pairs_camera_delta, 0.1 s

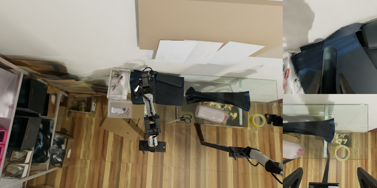R 845 139 1175, 2 -29 96, 100 5 0, 94. L 28 -111 1452, -1 -43 91, 89 41 20, 30. Camera 1499, 0 -19 -98

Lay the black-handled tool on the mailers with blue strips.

R: position x=+0 y=+0 z=+0 | L: position x=+22 y=-6 z=-16 rotation rx=+4.4 ry=-4.6 rz=-12.5 grip=-30
